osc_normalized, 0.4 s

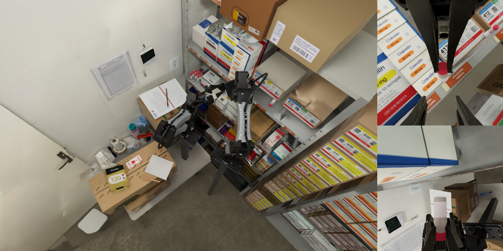R 234 19 389, 46 49 -73, -36 -65 -67, 13. L 238 57 352, 68 -63 37, -28 -70 -66, 38. Camera -493 -194 1407, 37 24 -90, 55 -84 0

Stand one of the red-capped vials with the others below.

[0.000, 0.000, 0.000, 0.000, 0.000, 0.000, 0.83, -0.001, -0.067, 0.018, 0.030, -0.047, -0.047, 0.17]
